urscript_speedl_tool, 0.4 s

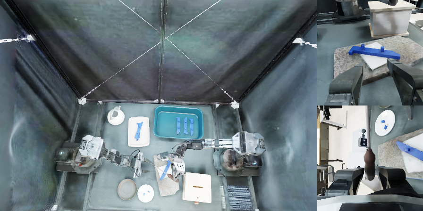R 112 1108 93, -28 64 -71, -4 73 68, 23. L -13 1188 158, 97 18 -16, -17 1 -99, 34. Camera 1258, 2 89 45, 100 -2 0

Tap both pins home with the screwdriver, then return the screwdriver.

speedl(in_tool([-0.034, -0.023, 0.003, -0.19, -0.05, 0.70]), a=5) # right
rq_move(255) # right
speedl(in_tool([0.000, 0.000, 0.000, 0.00, 0.00, 0.00]), a=5) # left
rq_move(113) # left
